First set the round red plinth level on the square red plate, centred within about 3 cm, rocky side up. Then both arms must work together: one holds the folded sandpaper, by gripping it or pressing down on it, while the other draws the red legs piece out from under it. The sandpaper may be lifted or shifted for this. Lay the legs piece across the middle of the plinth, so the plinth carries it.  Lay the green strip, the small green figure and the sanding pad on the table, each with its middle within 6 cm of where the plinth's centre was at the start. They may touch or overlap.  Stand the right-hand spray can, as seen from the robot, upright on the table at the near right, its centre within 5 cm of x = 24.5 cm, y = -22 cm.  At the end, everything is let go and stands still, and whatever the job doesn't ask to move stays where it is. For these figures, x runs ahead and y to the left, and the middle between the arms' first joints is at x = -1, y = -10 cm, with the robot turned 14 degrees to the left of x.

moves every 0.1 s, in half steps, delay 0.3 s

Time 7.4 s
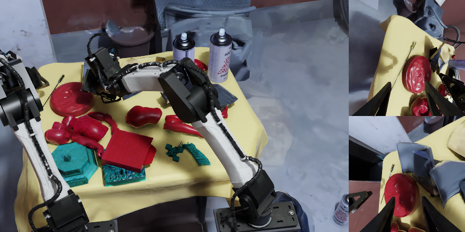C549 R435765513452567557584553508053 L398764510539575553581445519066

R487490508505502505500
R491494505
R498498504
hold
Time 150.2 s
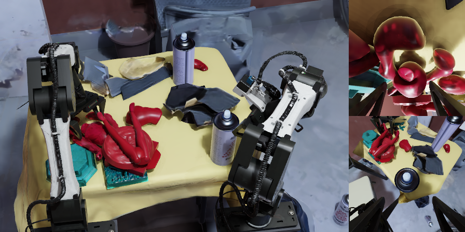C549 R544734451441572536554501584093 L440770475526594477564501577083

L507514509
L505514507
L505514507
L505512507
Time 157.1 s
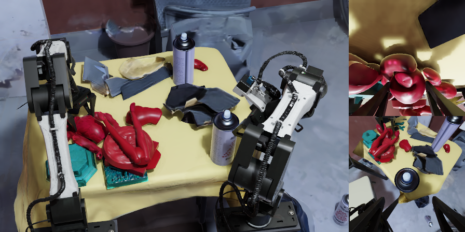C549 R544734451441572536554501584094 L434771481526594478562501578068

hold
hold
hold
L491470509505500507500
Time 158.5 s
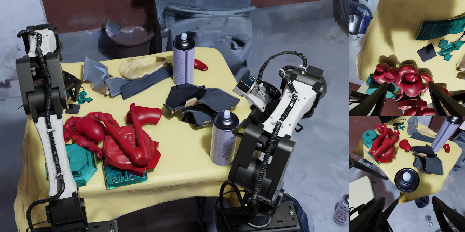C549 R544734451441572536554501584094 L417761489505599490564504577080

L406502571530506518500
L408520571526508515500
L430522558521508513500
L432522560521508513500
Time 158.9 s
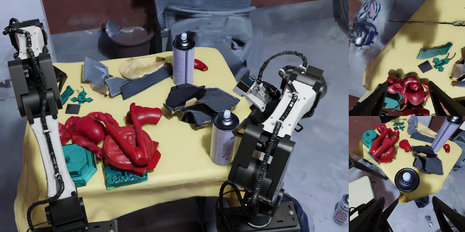C549 R544734451441572536554501584094 L404758495497600502565500576080

L429516566523508513500
L423516569525506513500
L436514556521504513500
L445512550519504510500
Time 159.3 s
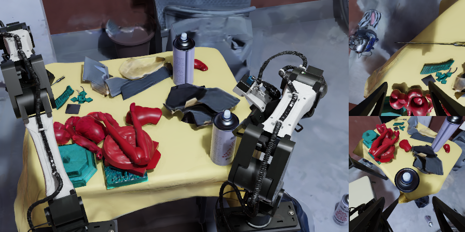C549 R544734451441572536554501584094 L394763500496600506566498575080

L453508551519506510500
L455504555521506511500
L458506549519504510500
L462504546519502508500
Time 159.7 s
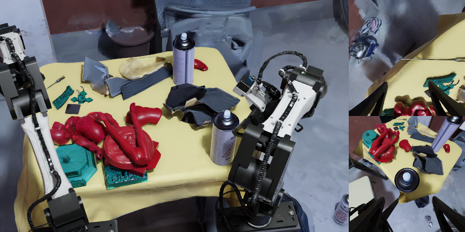C549 R544734451441572536554501584094 L387766503494599509567497574080

L468500542517502508500
L471500541517502508500
L471498541517502508500
L471500541517502508500
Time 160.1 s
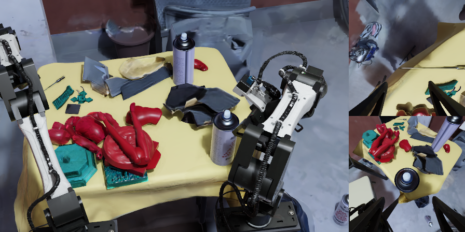C549 R544734451441572536554501584094 L382768506492599512568497573080

L470502543517502508500
L475500539515502508500
L479498538515502506500
L484496534515502506500
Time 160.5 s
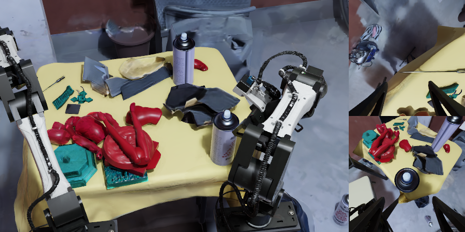C549 R544734451441572536554501584094 L380769507491599513568496573080

L486494532513502506500
L486494532513500506500
L488494533513500506500
L491496527511500505500
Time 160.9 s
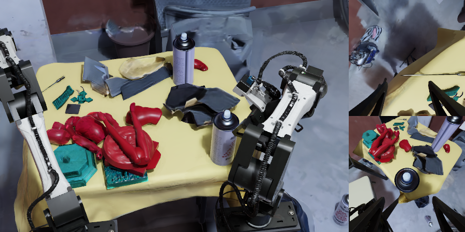C549 R544734451441572536554501584094 L379769508491599514569496572080

L493498521510500503500
L496500516508500503500
L499500508
hold
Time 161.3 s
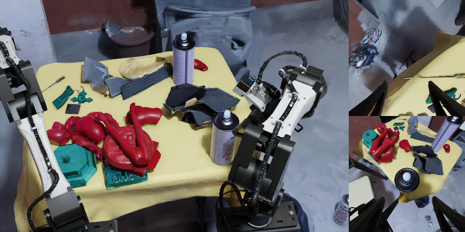C549 R544734451441572536554501584094 L377769510489598518569495572080

L504504497
L507504493
L505506493
L505502495
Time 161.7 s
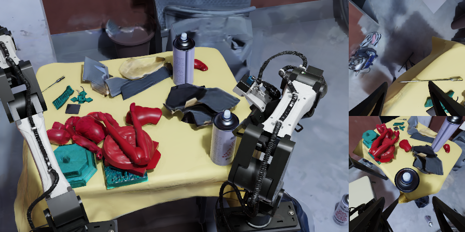C549 R544734451441572536554501584094 L376768512487597521569493572080

L502496498
L502496498
L502496498
L502494498
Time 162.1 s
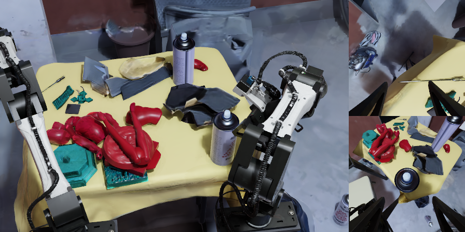C549 R544734451441572536554501584094 L377769512488597520569494572080

L500492500
L500492500
L500492500500500500495
L500492500500500500495
L500492500500500500490
L500492500500500500490
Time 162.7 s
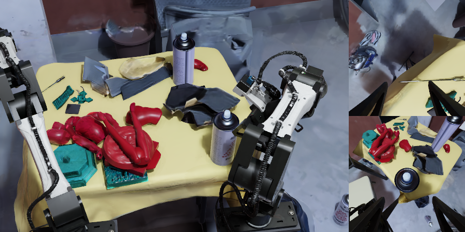C549 R544734451441572536554501584094 L377770511488597520569494572078

L500492500500500500490
L500492502502500500490
L499492504502500500490
L499492504502500500490
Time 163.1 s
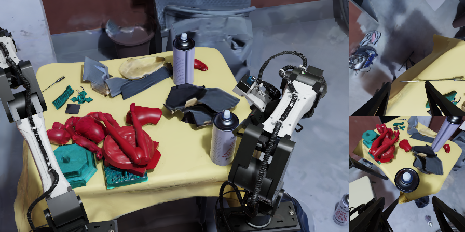C549 R544734451441572536554501584094 L377770511488597520569494572064

L500494502502500500490
L500496502500500500490
L500498500500500500490
L500498500500500500490
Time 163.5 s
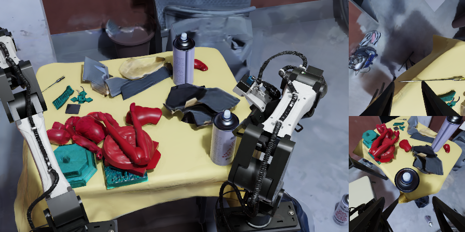C549 R544734451441572536554501584094 L377769512488597520569493572049

L500502498500500500490
L500504498500500500490
L500504498500500500490
L501504496498500500490
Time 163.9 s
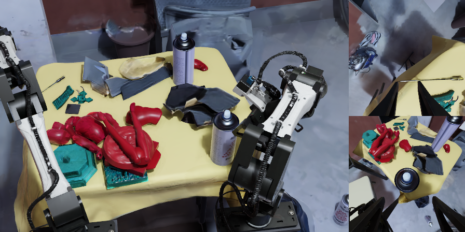C549 R544734451441572536554501584094 L377769512488597521569493572034

L502504496498500500490
L502504496498500500490
L501504496498500500491
L502504496498500500493
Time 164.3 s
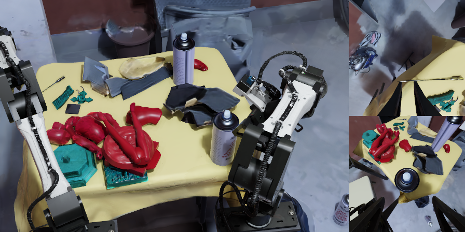C549 R544734451441572536554501584094 L377769512488597521569493572019

L502504496498500500494
L500504498498500500495
L500500500
hold
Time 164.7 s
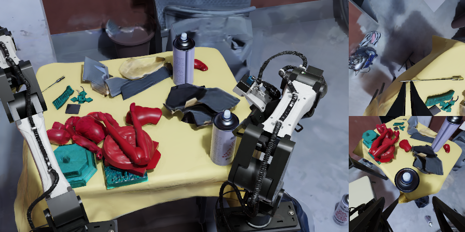C549 R544734451441572536554501584094 L377769512488597520569493572007

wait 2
L498512502
L498524502
L498538500
L498548502
L497548508
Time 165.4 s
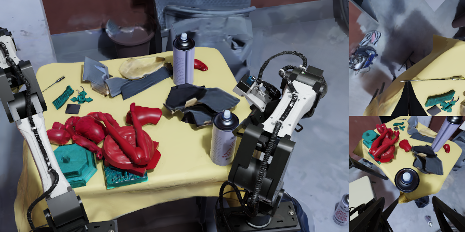C549 R544734451441572536554501584094 L377770511489597519569494572000

L495546511506500503500
L504536502504496501500
L513526494504492501500
L522512489502488498500
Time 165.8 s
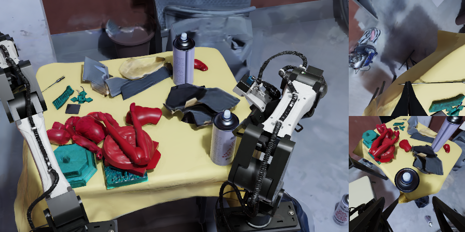C549 R544734451441572536554501584094 L378776510490598517569494572000

L524494489504486501500
L527472495510484501500
L531466496510484503500
L532470498508482501500
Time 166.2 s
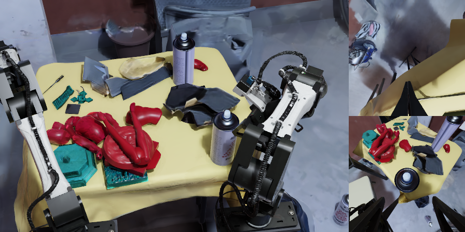C549 R544734451441572536554501584094 L381784504493599511566496575000

L529478498508482501500
L527486495506484501500
L527488493504484501500
L524482501506486501500
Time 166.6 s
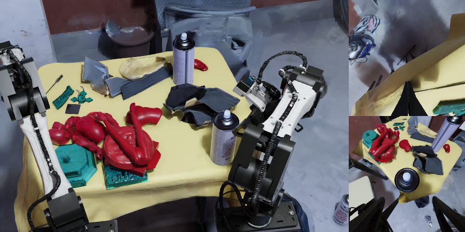C549 R544734451441572536554501584094 L387781502493599512561495579000

L522478503506486501500
L507458505506490503500
L495442507506492503500
L490422503511496505500
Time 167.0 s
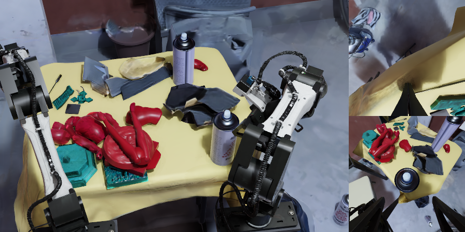C549 R544734451441572536554501584094 L392781499494599510556495583000

L488402498517496508500
L491386493523498511500
L492386485525498511500
L492410483519498510500
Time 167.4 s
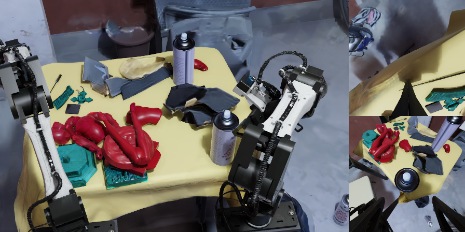C549 R544734451441572536554501584094 L392774501493599513555493583000

L488434484515498508500
L487466490509498505500
L489488493
L488496497
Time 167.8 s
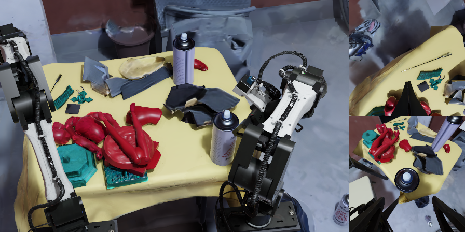C549 R544734451441572536554501584094 L392758499488596524555487582000

L490496499
L488494498
L488494498
L490492501
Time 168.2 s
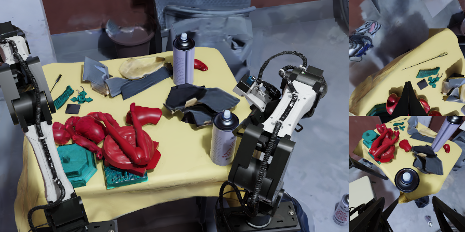C549 R544734451441572536554501584094 L392756498488596525555486582000

L492490503
L495490505
L497494506
hold
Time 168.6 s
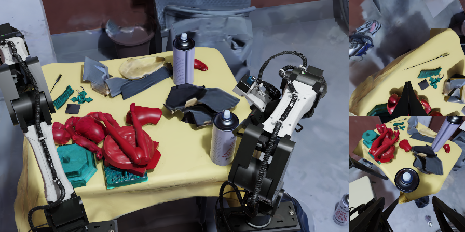C549 R544734451441572536554501584094 L391756497487596525554486583000

hold
hold
hold
L500502498498500500540
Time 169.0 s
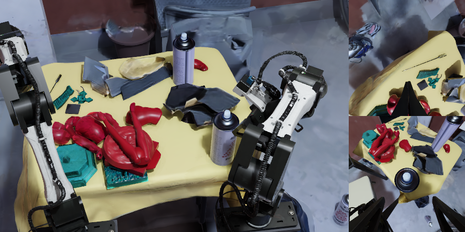C549 R544734451441572536554501584094 L391755498487595527555485582000

L500502500498500500540
L500502500498500500540
L500502500498500500540
L500502500498500500532
L500500500498500500512
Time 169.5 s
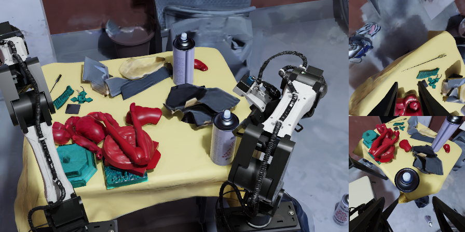C549 R544734451441572536554501584094 L391755498487595527555485582049

hold
hold
hold
hold
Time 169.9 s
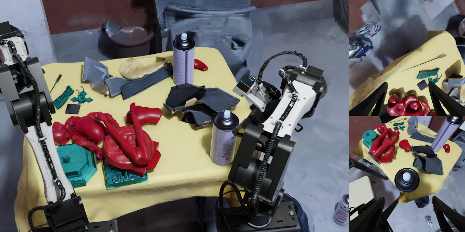C549 R544734451441572536554501584094 L391755498487595527555485582080

hold
L500506498
L500506498
L500506498
L500506498
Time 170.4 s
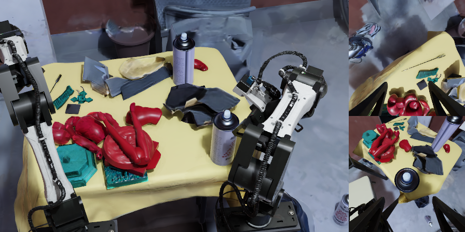C549 R544734451441572536554501584094 L390754498487595527555485582080

L500506500
L500506500
L500506500
L500506500
L500506500
L500506500
L500504500
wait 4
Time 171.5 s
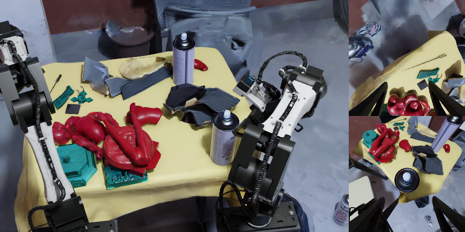C549 R544734451441572536554501584094 L390755498487596526555485582080

hold
hold
hold
hold
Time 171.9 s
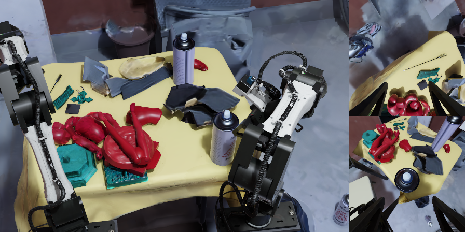C549 R544734451441572536554501584094 L390755498487596526555485582080

hold
hold
hold
hold
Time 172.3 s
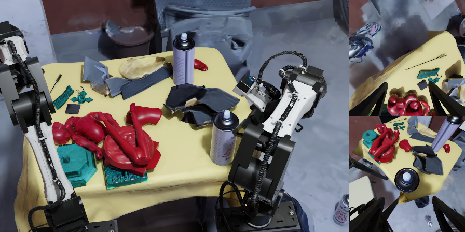C549 R544734451441572536554501584094 L390755498487596526555485582080

hold
hold
hold
hold
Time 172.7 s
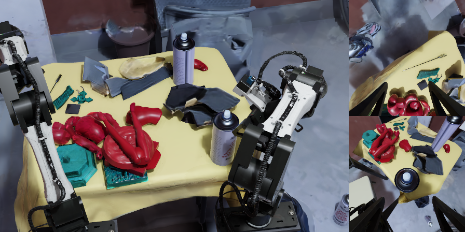C549 R544734451441572536554501584094 L390755498487596526555485582080

done
